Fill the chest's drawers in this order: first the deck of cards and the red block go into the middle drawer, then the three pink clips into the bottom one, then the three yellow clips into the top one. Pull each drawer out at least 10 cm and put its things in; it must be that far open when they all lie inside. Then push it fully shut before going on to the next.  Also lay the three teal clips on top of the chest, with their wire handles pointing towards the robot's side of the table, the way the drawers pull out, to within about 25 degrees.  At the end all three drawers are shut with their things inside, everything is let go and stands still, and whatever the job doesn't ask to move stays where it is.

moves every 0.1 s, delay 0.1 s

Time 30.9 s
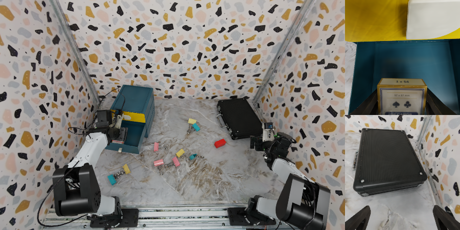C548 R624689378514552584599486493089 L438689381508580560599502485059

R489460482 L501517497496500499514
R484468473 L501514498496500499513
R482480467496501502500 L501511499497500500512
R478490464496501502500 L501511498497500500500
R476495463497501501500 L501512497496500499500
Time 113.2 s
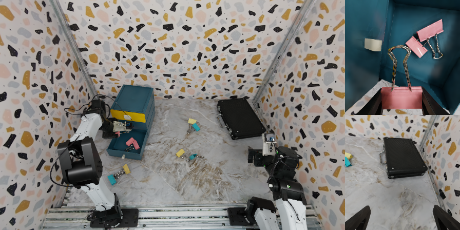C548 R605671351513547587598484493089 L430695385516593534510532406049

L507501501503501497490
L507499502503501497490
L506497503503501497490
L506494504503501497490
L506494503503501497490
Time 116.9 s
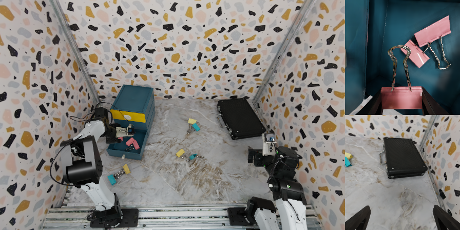C548 R605671351513547587598484493089 L432707385520591537508536407049

L498516502498499500514
L498512501498499500513
L499509501498500500512
L499508500
L499509500
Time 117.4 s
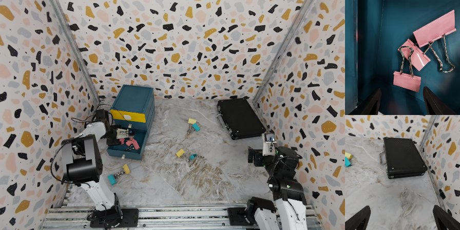C548 R605671351513547587598484493089 L432709385519591538508537407061

L499509500
L499509500
L499509499
L501503492494499498500
L503496484490499498500
L502474489493497497500
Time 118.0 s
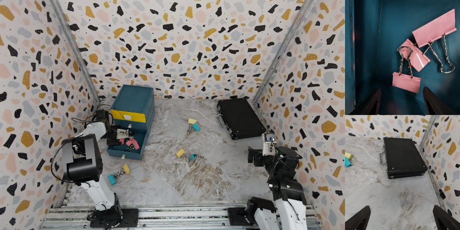C548 R605671351513547587598484493089 L433710384520591535508534406061

L500453498498495497500
L499449493501489495500
L500452482502484493500
L501466464499480491500
L503478455496477489500
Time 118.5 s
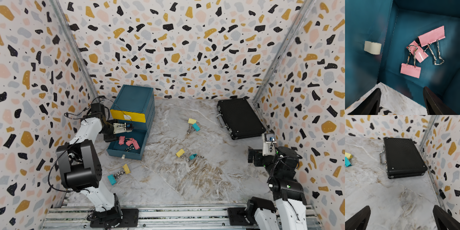C548 R605671351513547587598484493089 L432693382520589541520537409061

L503488453495475487489
L503490457496474487489
L502493464498473487494
L503495468499473487500
L504501472499473487500
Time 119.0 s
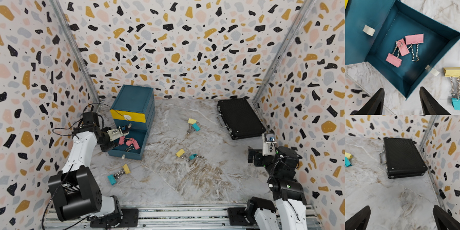C548 R605671351513547587598484493089 L433689365519587545550531419050

L503504475499473487500
L502505480500473487500
L501505483501473487500
L500506487502472488500
L500507489503472488500
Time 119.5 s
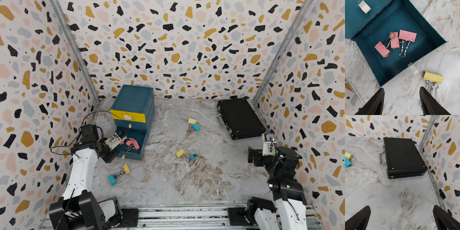C548 R605671351513547587598484493089 L435692354517585550576520438050

L499511494504472489500
L498514498505472489500
L499520501504473490500
L499522503503475491500
L499515505503480494500
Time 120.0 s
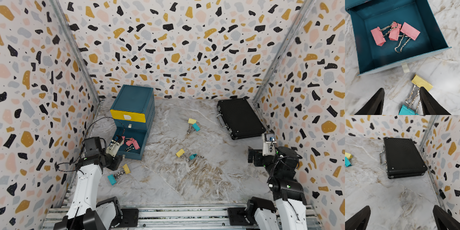C548 R605671351513547587598484493089 L438701349515582555593507464050

L497511506503483496500
L496508507503485498500
L496509505503487499500
L495506505502490500500
L495504505502491501500
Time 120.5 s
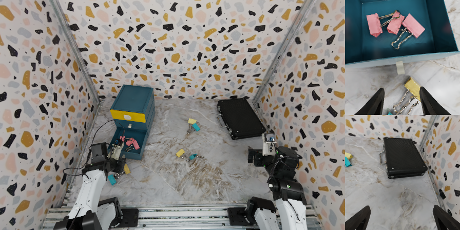C548 R605671351513547587598484493089 L439707349513582556597501477050

L495502505503493501500
L497505503502493501500
L496506502501494501500
L497504503501494501500
L496504503501495502500
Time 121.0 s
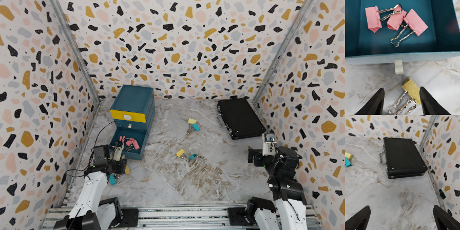C548 R605671351513547587598484493089 L440709348512582556598499482050

L496503502501495502500
L495502502501496502500
L495500503502496503500
L494499504502497503500
L494499504502497503500
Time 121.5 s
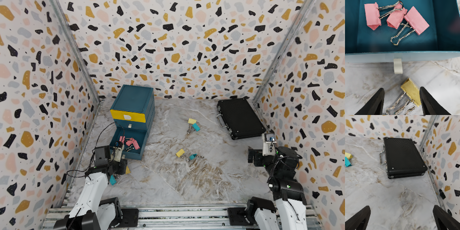C548 R605671351513547587598484493089 L441711348511582556599498483050

L494498504502497503500
L494498503502497503500
L494498503501497503500
L494498503501497503500
L494498503501497503500
L495498503501497503500
L494498503501497503500
L495498503501498502500
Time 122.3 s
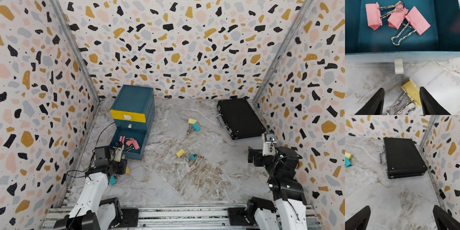C548 R605671351513547587598484493089 L440711348510582556599499484050

L496498503502498502500
L496498503
L497498503
L496498503
L496498503
L496498503
L496498503
L496498503
L497498502
L498499502
hold
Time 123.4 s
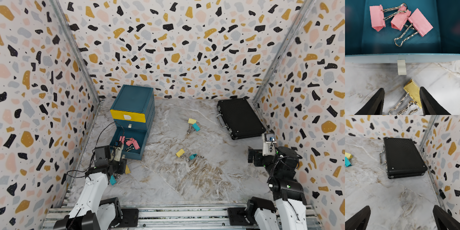C548 R605671351513547587598484493089 L439710349508581558599500485050

hold
hold
hold
L501499510501500500500
L501497521503499500500
L503493534505499500500
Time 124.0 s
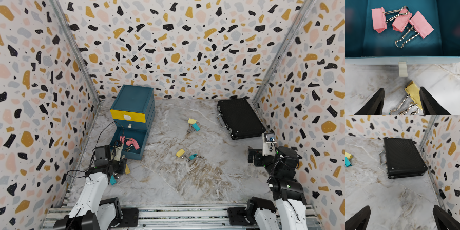C548 R605671351513547587598484493089 L440711351508581558599501485050

L503486545508499500500
L502481549513499500500
L501479549518499499500
L502482542520499498500
L502482541523499498500
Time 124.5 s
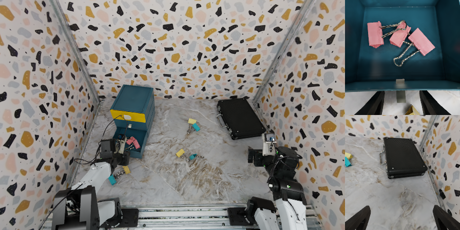C548 R605671351513547587598484493089 L441711363509577563599500485050

L503484539525500497500
L504486538525500497500
L505484538526501496500
L506480539527501496500
L506477539528501496500
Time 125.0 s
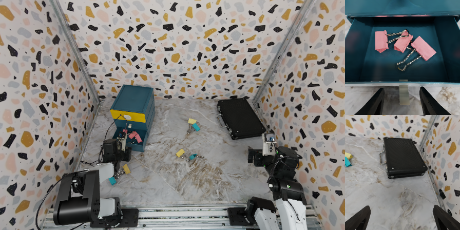C548 R605671351513547587598484493089 L442712373510561578599500487050

L506476539529501497500
L506476537529501497500
L505477535528501497500
L505484532522501498500
L506491529515502498500
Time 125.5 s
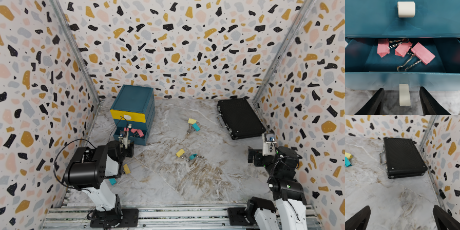C548 R605671351513547587598484493089 L444714383511543590599500488050

L506489533511502499500
L506486538510502499500
L506486535508501499500
L504490529506501500500
L503493522504501500500
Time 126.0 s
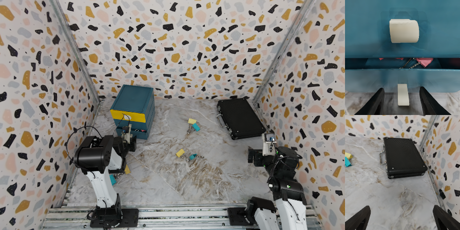C548 R605671351513547587598484493089 L446713394513536592599500486050

L502496519
L502497513
L501499509
L501501506
L501501506
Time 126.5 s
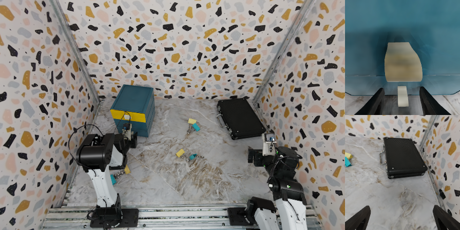C548 R605671351513547587598484493089 L447712397514534593599500485050

L500500506
L501500506
L500496498502501500500
L499492490504501500500
L496497476501500501500
L493499466499499502500
L492496469499498502500
L504493477498501505508
L518493483497504507508
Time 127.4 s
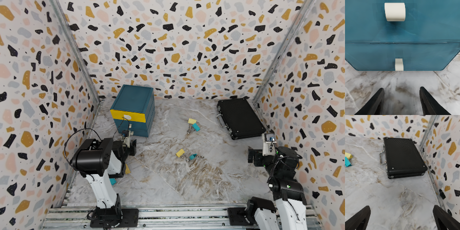C548 R605671351513547587598484493089 L446714384513539591599499486053

L531493489495507509510
L540498491493509510506
L539503492491509510500
L525504496493505509500
L525501500494505509500
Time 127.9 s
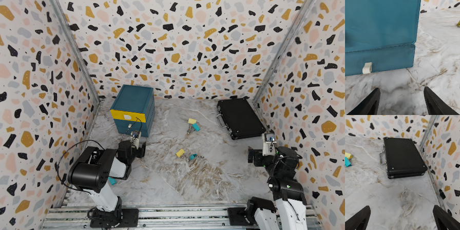C548 R605671351513547587598484493089 L463711380522544587596507472063

L528499502494506509500
L538495504494509510500
L529494504496507508500
L527496505495506508500
L529498505494506509500
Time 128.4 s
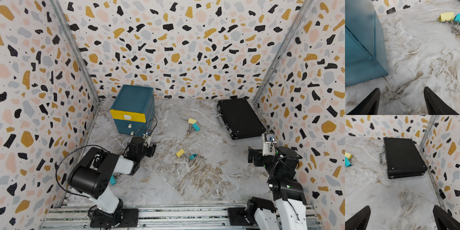C548 R605671351513547587598484493089 L476710381527551582592512462063

L538495508494509510500
L529497507496507508500
L526503506494507509500
L528508505492507510500
L537505508492509511500
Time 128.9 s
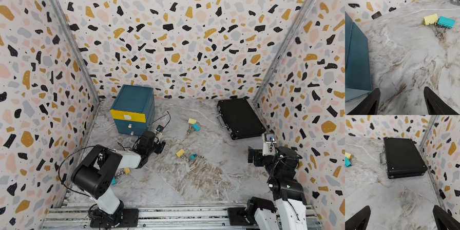C548 R605671351513547587598484493089 L490707384532556576586516452063

L530502507494507509500
L527503508494507509500
L527506508493507510500
L536504512493509511500
L528503508494508509500
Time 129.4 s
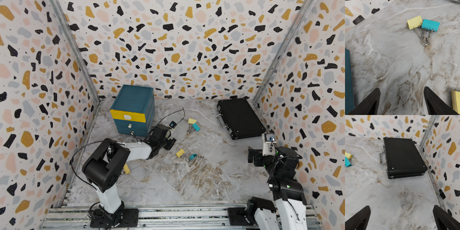C548 R605671351513547587598484493089 L505704388536563569579519442063

L526503509494508509500
L526506510493508510500
L535505514493509510500
L528505509494508508500
L526505508494508508500
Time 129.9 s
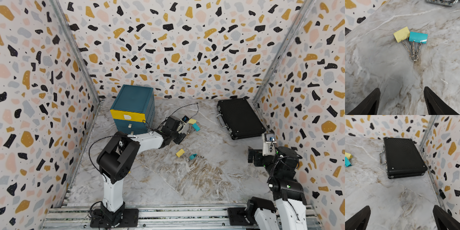C548 R605671351513547587598484493089 L519702395538567564572522434063

L526507511493508509500
L534505517492509509500
L527506510493508508500
L524505508495507506500
L521505508495507505500
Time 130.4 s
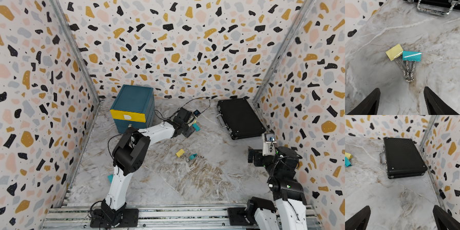C548 R605671351513547587598484493089 L530700402537572559566524429063

L524503513497506504500
L523502512498506503500
L516504506497505503500
L513510504497505503500
L510514503497504503500
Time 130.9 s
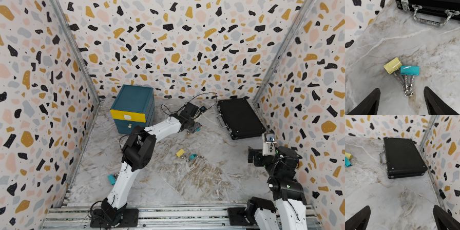C548 R605671351513547587598484493089 L538698407539572558563525426063

L509517504497504503500
L509517503497504502500
L509514503498503502500
L507512502498503502500
L506512501498503502500
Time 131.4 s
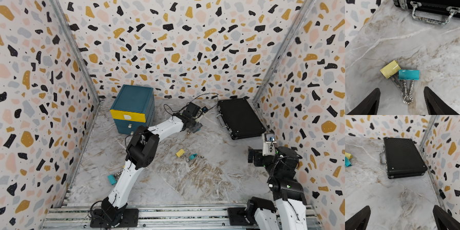C548 R605671351513547587598484493089 L540701409539573556562525425063

L504513501498503502500
L503512500498502502500
L503510500499502501500
L503508500
L503507500
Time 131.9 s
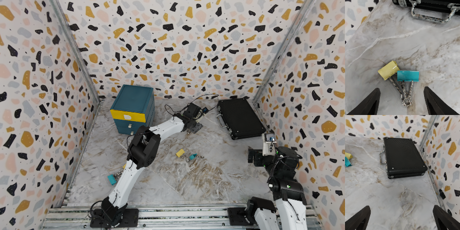C548 R605671351513547587598484493089 L541703409538574555561525425063

L503507500
L503507500
L503506500
L503506500
L503505500
L503503500
L503502500
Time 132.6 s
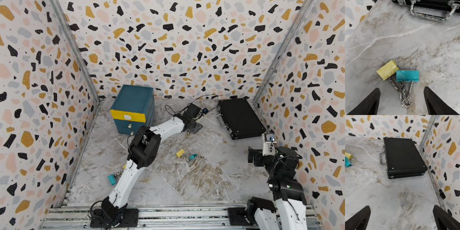C548 R605671351513547587598484493089 L541704409538574555561525424063

L502501500
L502500501
L501498502
L501497502
L501497502
L501497502
L501497502
L501496502
L501497502
L501497502
L501496502
L501496502
L501496502
L501497502
L503502504500500498500
L506508507499500497500
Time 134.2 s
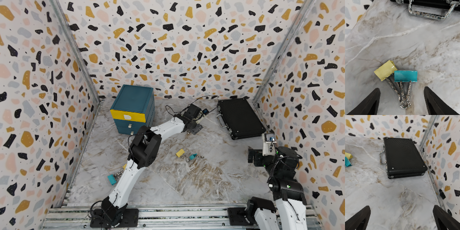C548 R605671351513547587598484493089 L542705409539575554560524424063

L507519510498500497500
L506528512497499497500
L503527512498498498500
L502522512498498498500
L501513512500497497500
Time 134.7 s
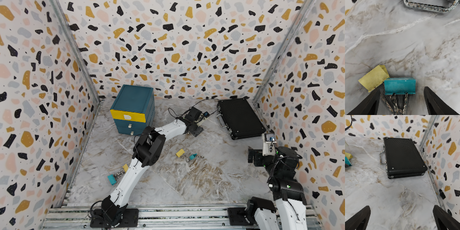C548 R605671351513547587598484493089 L545717411540576551558522422063

L500506513500497496500
L498504511500497497500
L497504511500497498500
L495503509500497498500
L494503507499497499500
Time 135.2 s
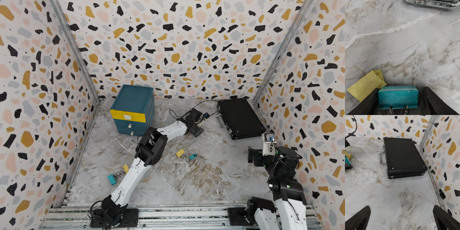C548 R605671351513547587598484493089 L547719413541575552559521422063

L494503505499497499460
L494503505499497499460
L493503505499497499460
L493503504499497499460
L493502504499497499460
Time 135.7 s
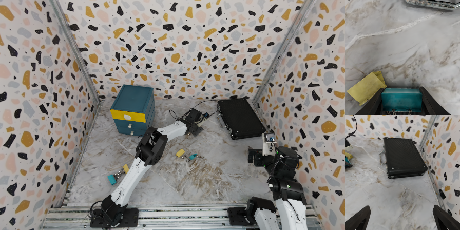C548 R605671351513547587598484493089 L547719414542575552559521422049

L493503504499497499490
L493503504498497500490
L493503504498497500490
L493503504498497500490
L493503504498497500490
L493502503498497500490
L491498498497498502490
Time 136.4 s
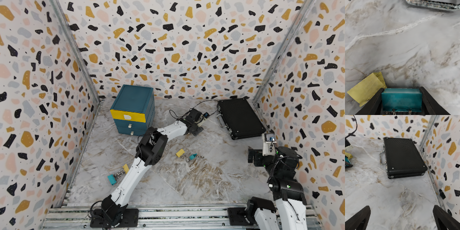C548 R605671351513547587598484493089 L547720414542574552560521423049

L489493493495498504490
L486473493496497503490
L483453494497496501490
L469438495498493500490
L457423499499490498490
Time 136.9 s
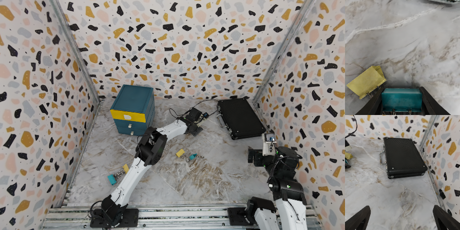C548 R605671351513547587598484493089 L544717411538579548560518422049

L463432502501491497490
L457438501500490497490
L453450496498489498490
L446453491495488500490
L442444493496487499490
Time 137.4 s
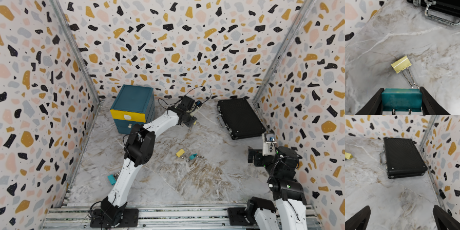C548 R605671351513547587598484493089 L529696413535578552569516429049

L442435495497486498490
L442433493498487498490
L444432494499487497490
L445431494500487496490
L442434496500486495490
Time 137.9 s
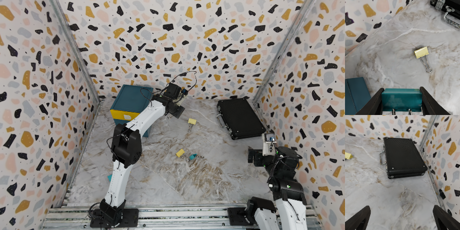C548 R605671351513547587598484493089 L509676415529578555580512441049

L439438496501485495490
L441452493500486495490
L445463491499487496490
L450470490499489496490
L453475490499489496490
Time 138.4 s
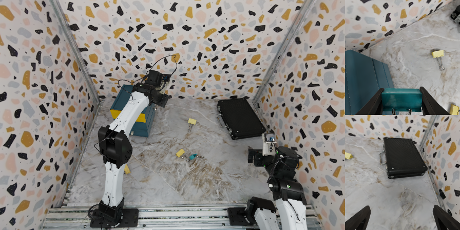C548 R605671351513547587598484493089 L488663418522577560590509457049

L452477490499489496490
L451477489499489496490
L466482488500492497490
L466484488499492497490
L464485488499492497490
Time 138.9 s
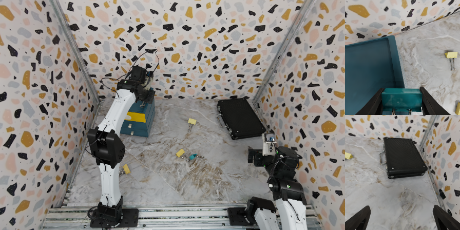C548 R605671351513547587598484493089 L471660418516578561595505469049

L459483489500491497490
L465482489501492497490
L469479490502493497490
L475480491502494497490
L477481492502494498490
